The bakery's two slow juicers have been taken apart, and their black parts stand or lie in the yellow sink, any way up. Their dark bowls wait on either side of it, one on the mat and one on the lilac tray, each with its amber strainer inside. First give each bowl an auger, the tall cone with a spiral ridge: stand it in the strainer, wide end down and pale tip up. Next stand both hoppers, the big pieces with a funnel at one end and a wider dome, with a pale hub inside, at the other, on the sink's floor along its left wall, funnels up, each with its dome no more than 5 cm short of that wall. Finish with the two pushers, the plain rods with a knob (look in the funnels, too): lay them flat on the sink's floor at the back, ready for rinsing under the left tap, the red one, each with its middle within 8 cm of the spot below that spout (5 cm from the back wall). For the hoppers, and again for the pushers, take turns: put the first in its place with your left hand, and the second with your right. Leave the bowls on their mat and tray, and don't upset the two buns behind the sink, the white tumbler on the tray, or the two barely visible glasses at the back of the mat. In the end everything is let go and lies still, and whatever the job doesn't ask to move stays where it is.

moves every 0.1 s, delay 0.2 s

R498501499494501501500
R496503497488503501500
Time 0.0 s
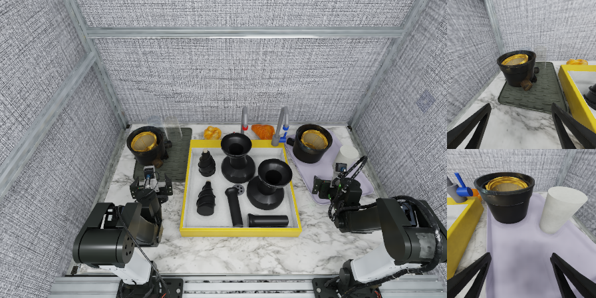C552 R602703367511542590599498488093 L432691363477517596597512521093

R491487503488504501471
R486471509491504502471
R481458512493504502484
R479454511493505502500
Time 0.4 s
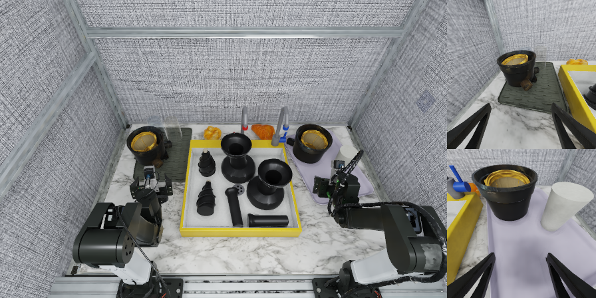C552 R600701368512549587599497488073 L432691363477517596597512521093

R474452509493505502500
R471450509494506501500
R466453507496506501500
R461455506497506501500
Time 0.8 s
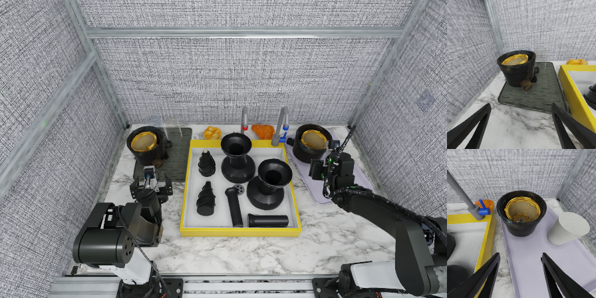C552 R591683375511550586599499488065 L432691363477517596597512521093

R463470502497505500500
R465483501496505500500
R469492499496505499500
R481495499497505499500
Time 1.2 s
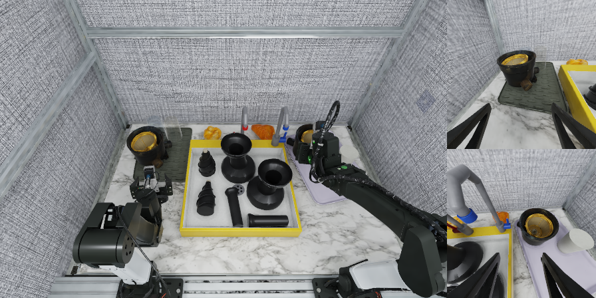C552 R575667379510549587599500489065 L432691363477517596597512521093

R478493498499505499500
R473492498500504500500
R463491498501503500500
R473492499
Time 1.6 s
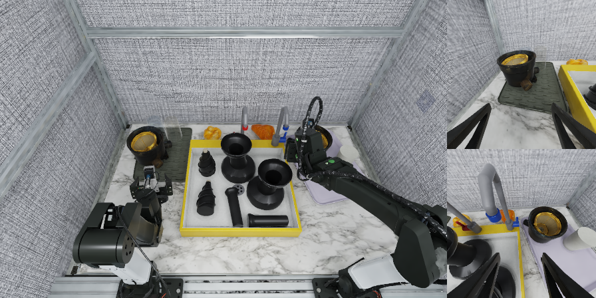C552 R565666379511552585599499488065 L432691363477517596597512521093

R476494497501503500500
R474496496501503499500
R465496496
R472497496
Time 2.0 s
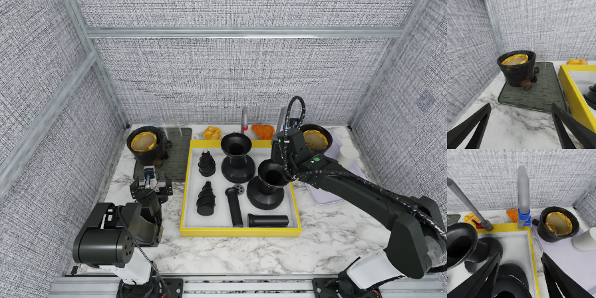C552 R554665378509552585599498490065 L432691363477517596597512521093

R475497495500503499500
R475497493500503499500
R467497493501503499500
R473499493
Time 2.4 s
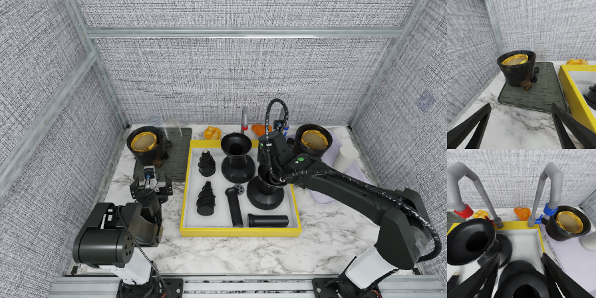C552 R542665376508552585600497492065 L432691363477517596597512521093

R475501492500502498500
R475500491500503498500
R467498490501503499500
R474498491
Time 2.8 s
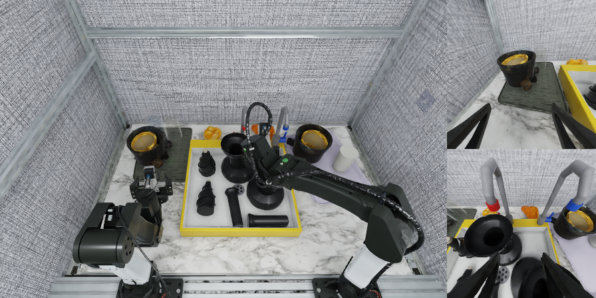C552 R531666374506553585600497495065 L432691363477517596597512521093

R476501491501502498500
R476502492501503498500
R468502491501503498500
R474502491
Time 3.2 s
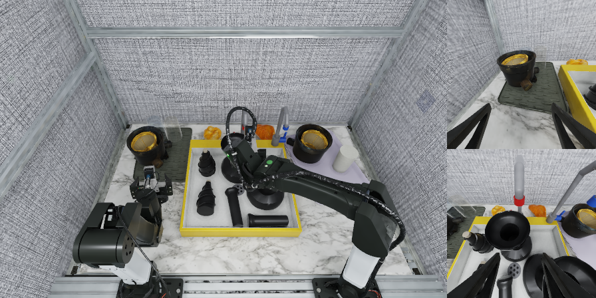C552 R520666371505553585600497497065 L432691363477517596597512521093

R474505491501501498500
R475506494
R467506495502501499500
R472506495
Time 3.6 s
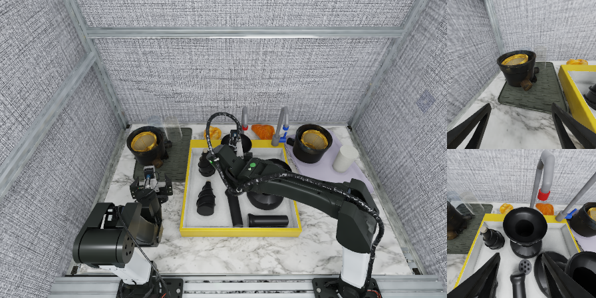C552 R508668369503553585600497499065 L432691363477517596597512521093

R473510496501501499500
R472511501501501499500
R467512505502501500500
R476511503
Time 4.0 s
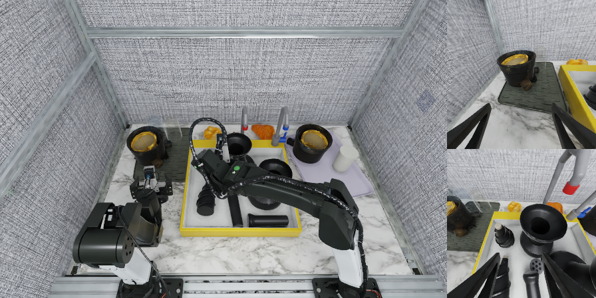C552 R497671368500553585600497501065 L432691363477517596597512521093

R481514504
R486513507501502499500
R486511510
R489512509501501499500
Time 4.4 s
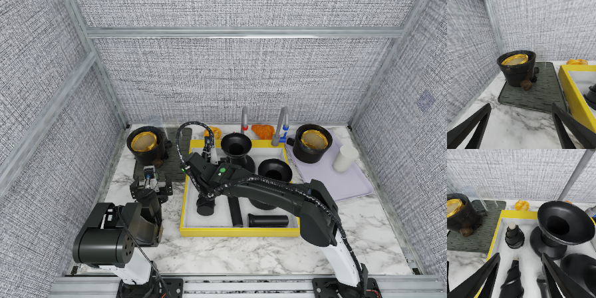C552 R487676370498553585600498503065 L432691363477517596597512521093

R493509507
R497506508
R497504509
R497503510
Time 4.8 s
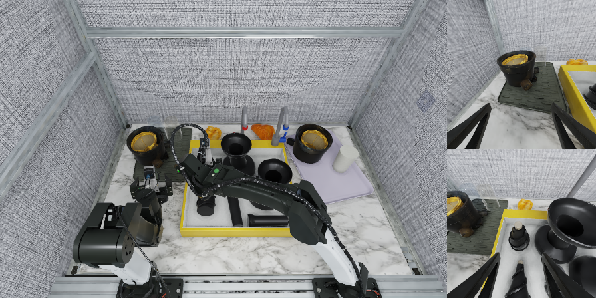C552 R484680372499553585600498503065 L432691363477517596597512521093

R498505511
R499506512
R499506512501502499500
R498505511
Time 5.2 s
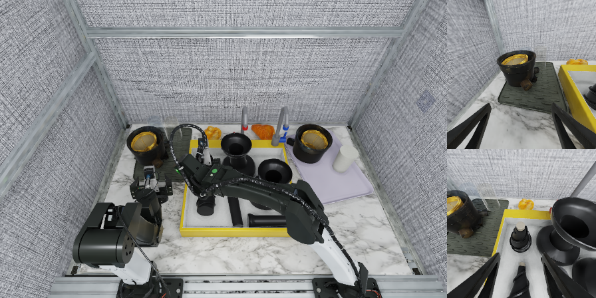C552 R483681373499553585600498503065 L432691363477517596597512521093

R499502508
R502502505
R503501504
R502501504
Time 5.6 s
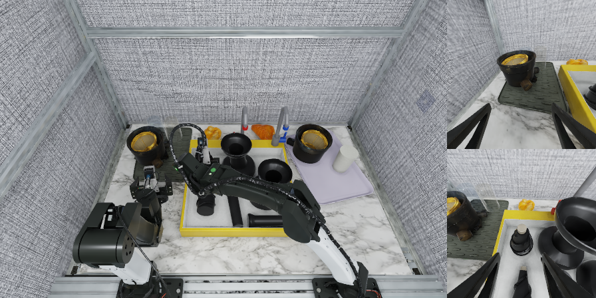C552 R482683375499552585600498502065 L432691363477517596597512521093

R502501504
R503501504
R503501504
R502501502
R501501501
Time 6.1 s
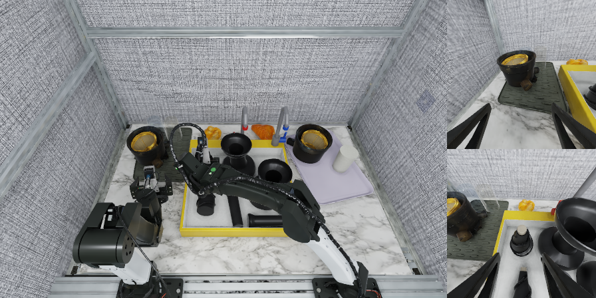C552 R482682376499552585600498502065 L432691363477517596597512521093

hold
R502500499
hold
hold
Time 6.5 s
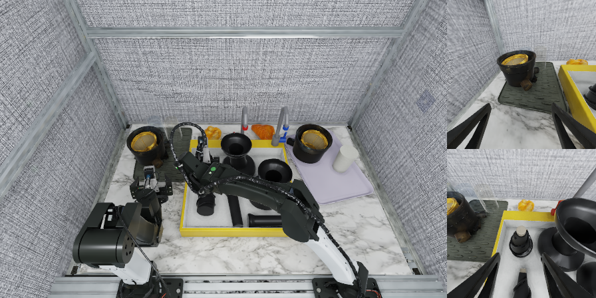C552 R482683376500552585600498502065 L432691363477517596597512521093

R500503508500500501500
R497506516500499502500
R498512526
R498516533500499503500
R497516530499499503500
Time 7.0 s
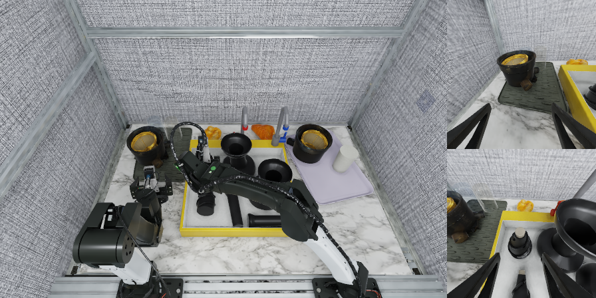C552 R483684378501552585600497501065 L432691363477517596597512521093

R494513525499498503500
R492507517500497504500
R491504512500497504500
R491501507500497504500
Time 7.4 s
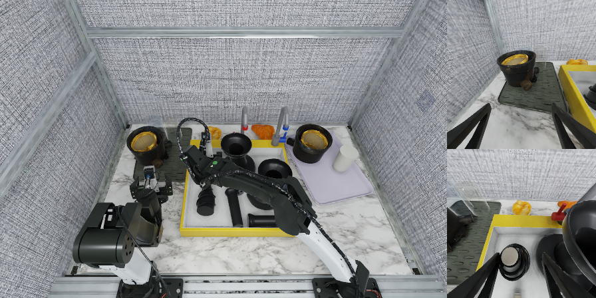C552 R485690388504552585600495498065 L432691363477517596597512521093

R491499505500497505500
R493499502500498504500
R493499502500498504500
R493499502500498504460
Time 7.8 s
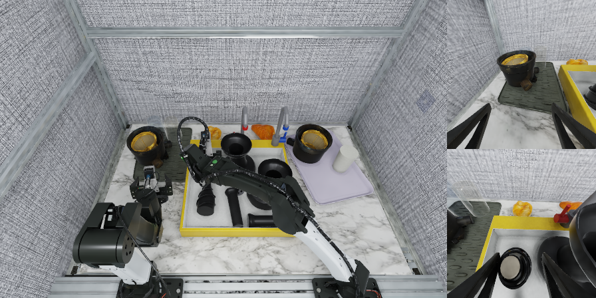C552 R484691390504552585600495499065 L432691363477517596597512521093

R493499502500498504460
R495500501500498503460
R497502501499499502466
R497502501499499502466
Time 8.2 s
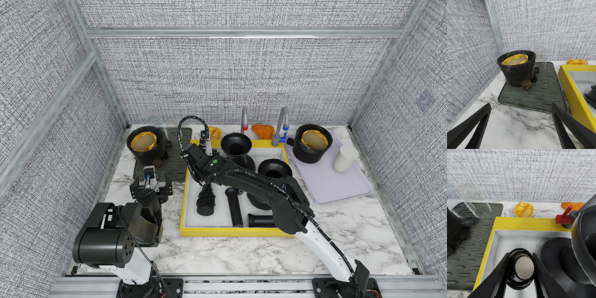C552 R484690390502552586600497500035 L432691363477517596597512521093

R497501500499499502466
R499499499499499501490
R501496498498500499490
R501489498
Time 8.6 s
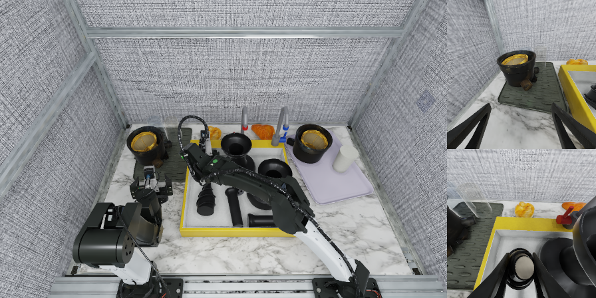C552 R483690390501552585600497500035 L432691363477517596597512521093

R501481497
R502470490501501500490
R504459484503503501490
R505448477505505502490
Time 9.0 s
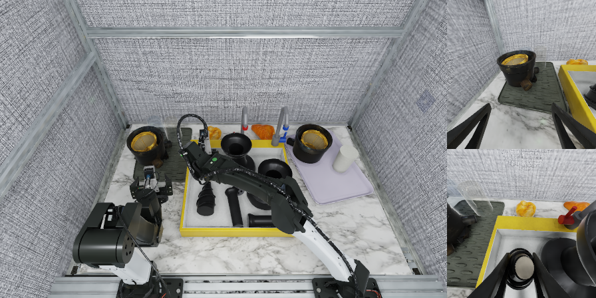C552 R483690390500554584600496502035 L432691363477517596597512521093

R505434471507506504490
R506416463511506505490
R509418471511506505490
R513424482512506506490
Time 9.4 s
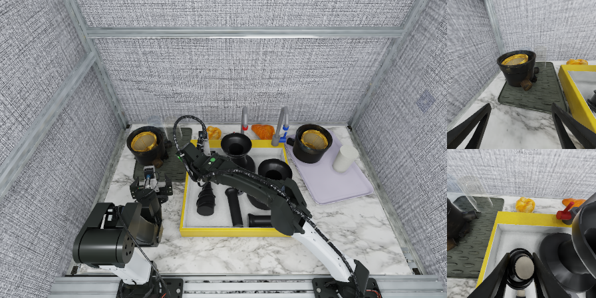C552 R482689386502557582600495501035 L432691363477517596597512521093

R518421480512508505490
R522416473513509505490
R522425478512508503490
R518432481511506504490
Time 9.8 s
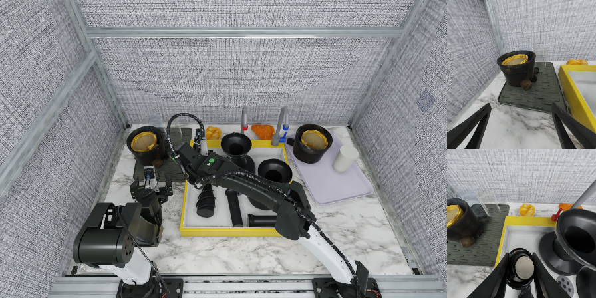C552 R481677379501553585600498500035 L432691363477517596597512521093

R520422477513507506490
R522433483511507504490
R528423476513508504490
R525430479512507504490
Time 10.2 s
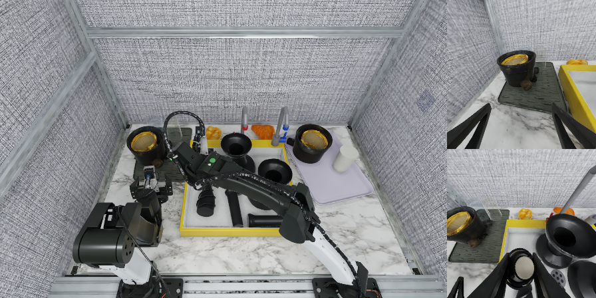C552 R481668374501549587600500499035 L432691363477517596597512521093

R530418474515508506490
R528430479513508505490
R536424477514509505490
R532437483512509504490
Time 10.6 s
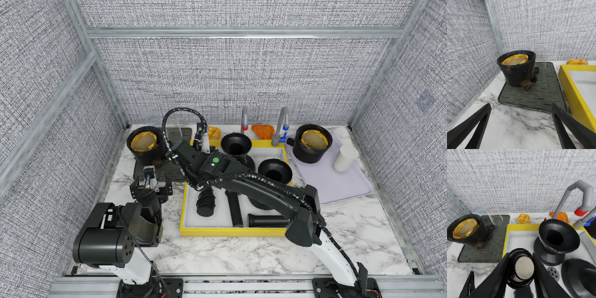C552 R483657370501544590600502497035 L432691363477517596597512521093

R539430479513510504490
R534439483512509504490
R542431482512509505490
R537440485511508504490
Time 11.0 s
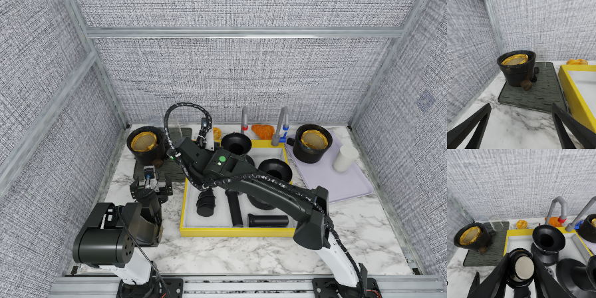C552 R487646366503539592600505494035 L432691363477517596597512521093

R545433485512508505490
R554429492513509506490
R547439493511508505490
R551432499513509507490
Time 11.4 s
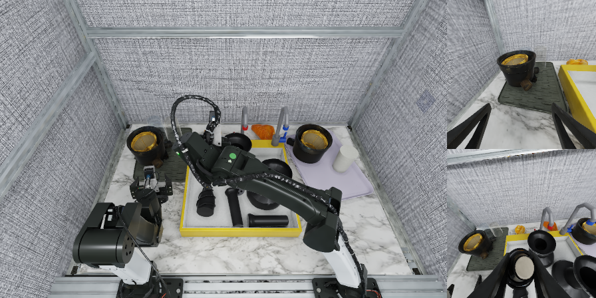C552 R493636364505534594599508492035 L432691363477517596597512521093

R552437510512509507490
R555443517510509506490
R552447519509507506490
R548451519508505506490
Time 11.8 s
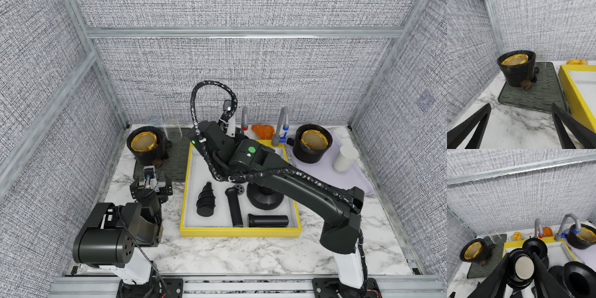C552 R502625366507529595599512490035 L432691363477517596597512521093

R543454517508502506490
R541456517508501506490
R542457518508501505490
R542456519509501505490
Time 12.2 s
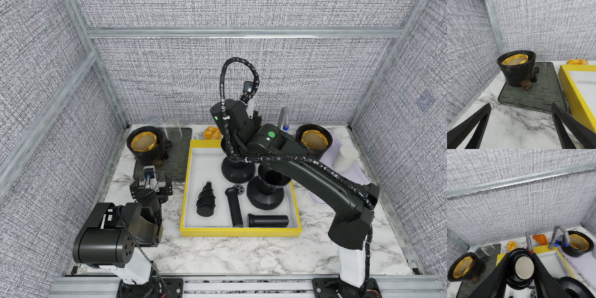C552 R514619375511526596598514485035 L432691363477517596597512521093

R542455518510501505490
R532459508509501505490
R532458506509501504490
R535457507510501504490
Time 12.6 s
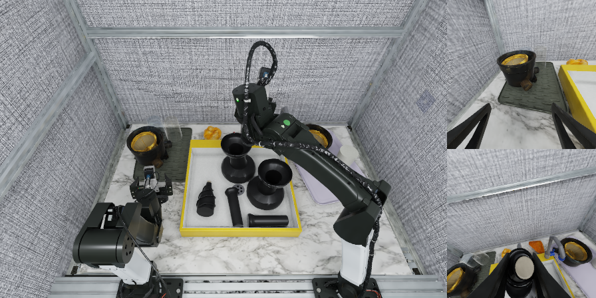C552 R525616386513524596597515483035 L432691363477517596597512521093

R540454511511501504490
R536455506511502505490
R538455504511502504490
R538455503511502503490
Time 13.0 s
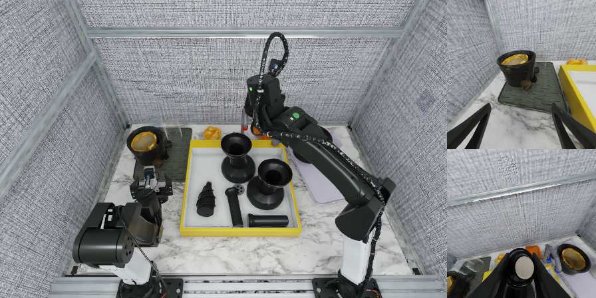C552 R533614393515523596597513482035 L432691363477517596597512521093

R542454506512503502490
R538456501511503503490
R540458500511504502490
R540461500510505502490
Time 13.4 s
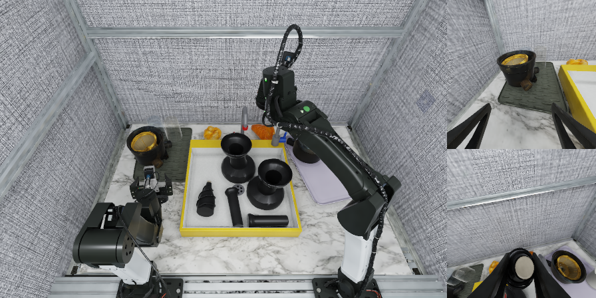C552 R543612400518521596597512479035 L432691363477517596597512521093

R544462502510506501490
R538462499510505501490
R539468499508506501490
R537474500507506501490
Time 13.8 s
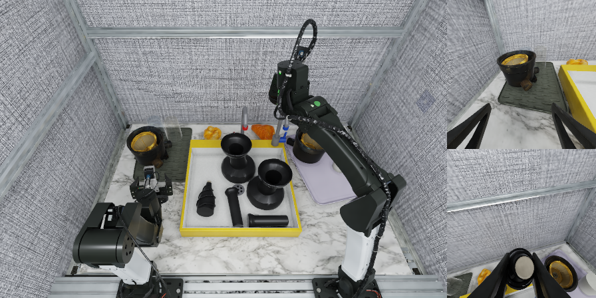C552 R554611405524520595596509474035 L432691363477517596597512521093

R540479503506507501490
R532479500506506501490
R529489501504505500490
R525499503501504500490
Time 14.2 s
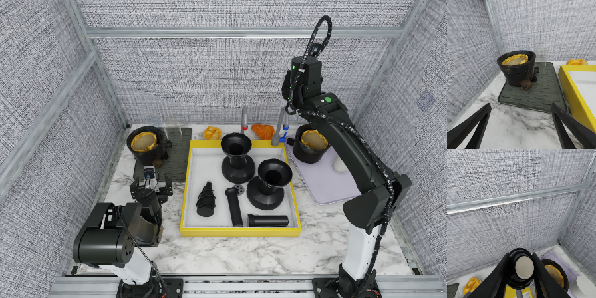C552 R565611408530520593594508468035 L432691363477517596597512521093

R527509506499504500490
R529514506498503500490
R528521507497502501490
R523521506497499502490
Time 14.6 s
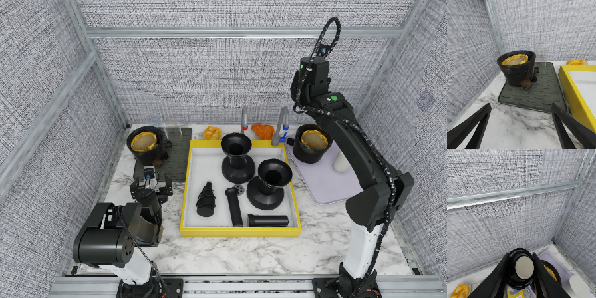C552 R574616411534523591593505464035 L432691363477517596597512521093

R519516504499498503490
R518513502501497504490
R518511501502497505490
R519508497503497506490
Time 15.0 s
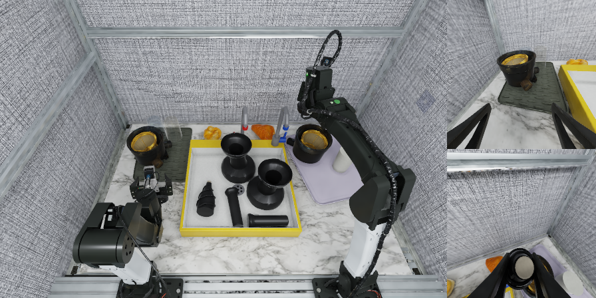C552 R582632414535535587593500463035 L432691363477517596597512521093

R520501494504498506490
R519495492506498506490
R517489490507499506490
R515481489509499506490
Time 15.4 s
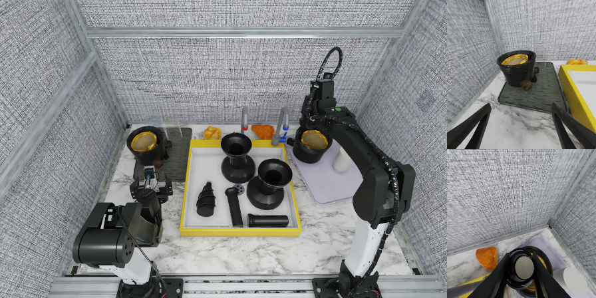C552 R589650415532547582594498465035 L432691363477517596597512521093

R512474490511500505490
R509468492512500504490
R507466492512501503490
R506466493512501502490
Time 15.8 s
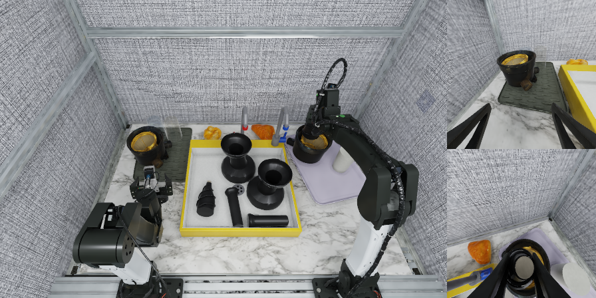C552 R594660413529553579594499466035 L432691363477517596597512521093

R506466492511502502490
R507466492511502501490
R507465492511502501490
R507466492511502501490
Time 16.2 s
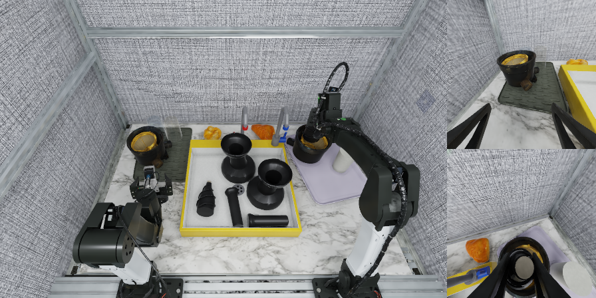C552 R596663412528554579594500466035 L432691363477517596597512521093

R507466493510502501490
R506465493511502501490
R505463494511502501490
R503462494511502501490
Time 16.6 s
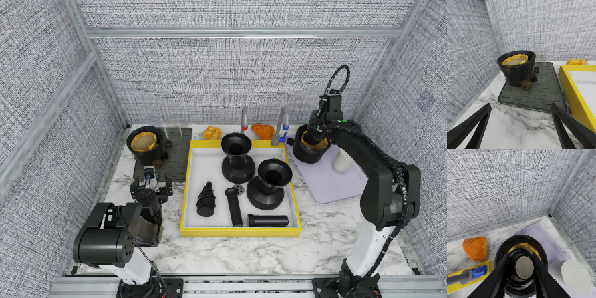C552 R597665412529555578594499466035 L432691363477517596597512521093

R503460495511502501490
R503460495511502501490
R503460495511502501490
R503460495511502501490
R503463496511502500490
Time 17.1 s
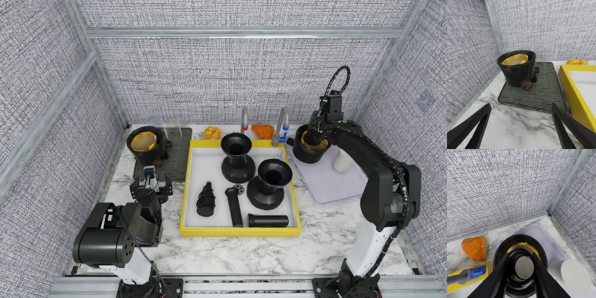C552 R598665411529556578594500465035 L432691363477517596597512521093

R502471497509502500490
R502484499505502500490
R502499500
R501508501
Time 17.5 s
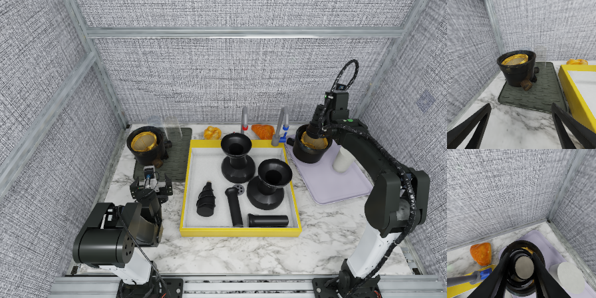C552 R598655410529548583594504465035 L432691363477517596597512521093

R501508501
R500508501
R500508501
R499508501
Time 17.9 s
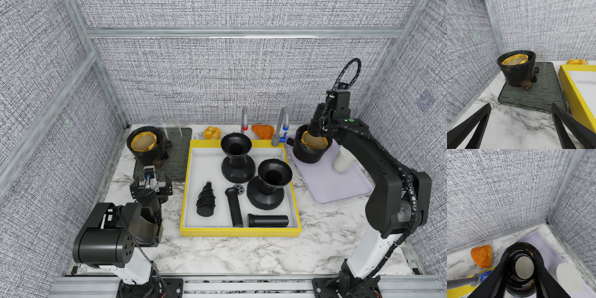C552 R598653410530546583593505464035 L432691363477517596597512521093

R499508501
R499508501
R499508501
R499507501
R499504500
hold
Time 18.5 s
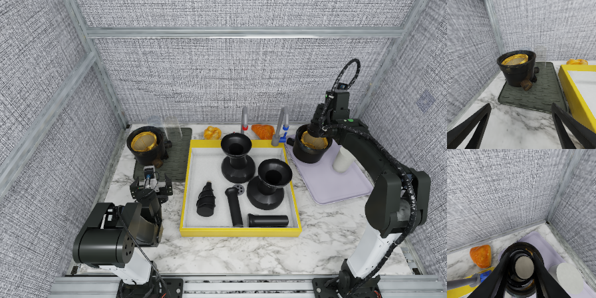C552 R598654410530547583593504464035 L432691363477517596597512521093

hold
hold
hold
R500505501498499497490 L502513502492499499500
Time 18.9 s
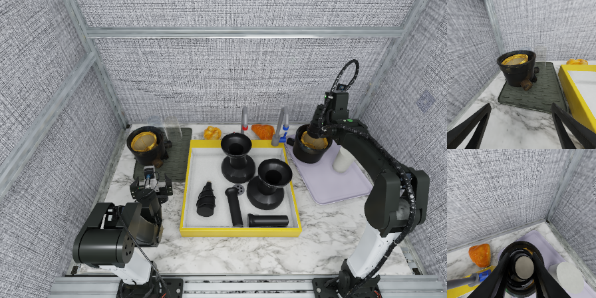C552 R598656410530548582593503464035 L432691363477517596597512521093

R500512502495499495490 L504525504483499499500
R500518505498499495490 L511529510476500498460
R500523508501499496490 L515525515473500498460
R499527507502499497490 L522518518471501497476
R499527508504499498490 L524518517468501496500
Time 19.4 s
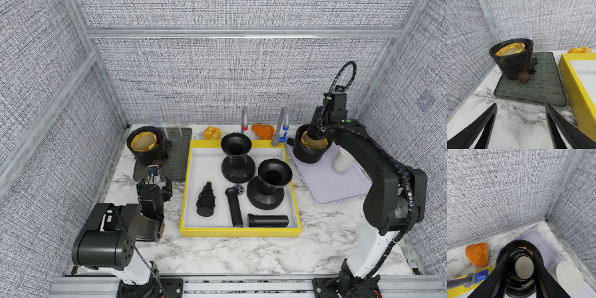C552 R599659411531550581593501463035 L435697366478531593597514518064

R498526508505499498490 L525515513467501496500
R498524508505499498490 L525512508467500496500
R498525508505499498490 L523515501466500497500
R498526507504499498490 L522518494465501497500
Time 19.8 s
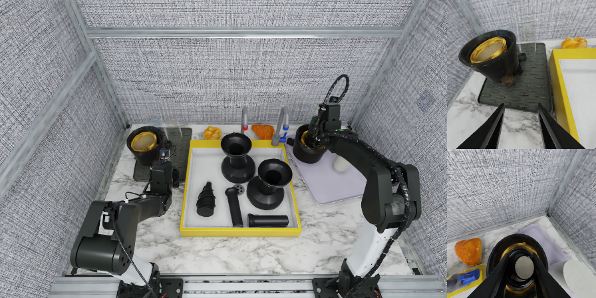C552 R599672411532551580593499463035 L444695376483551584598514511051

R498523506503499498490 L519516486465501497500
R498519505503499498490 L519512481466502497500
R498512505503499498490 L518507474467502496500
R498510503502499498490 L518504469467502496500
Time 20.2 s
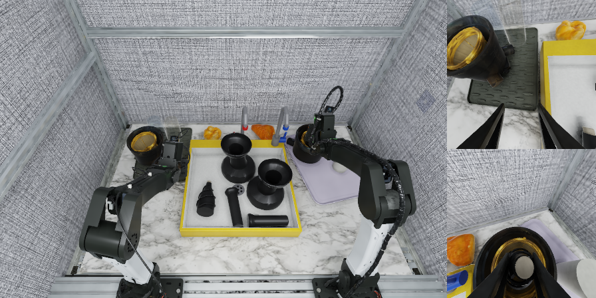C552 R599682411532552579593498463035 L452695380487572568599513505051

R498509502 L516501462467502497500
R498509501 L516498458467502497500
R498507501 L515496454466502497500
R497507501 L515495452466502496500
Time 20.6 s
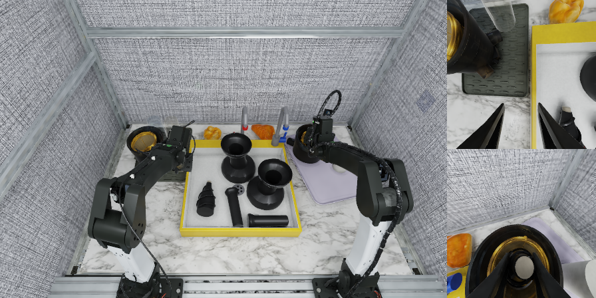C552 R599685412532551580593499463035 L458692377492587549599510499051

R497506500499498498530 L516496451467502496500
R497507500498498498530 L517496449467502496500
R497507500498498498527 L520498450467501496500
R497509499497498498500 L522499453467501496500
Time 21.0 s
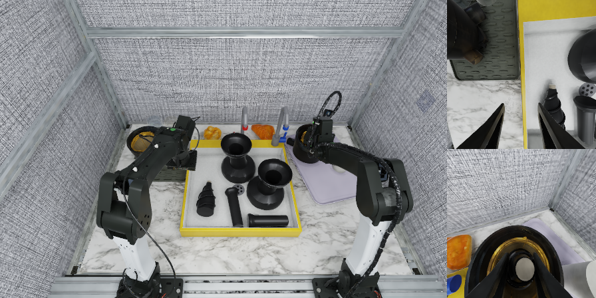C552 R599685412533549581593499463050 L463688370497596527600505494051

R496506491497499498500 L526504458467500496500
R495503484496500499500 L528508461467499496500
R494497474496501499500 L530516470468498497500
R493485468 L530521477469497497500
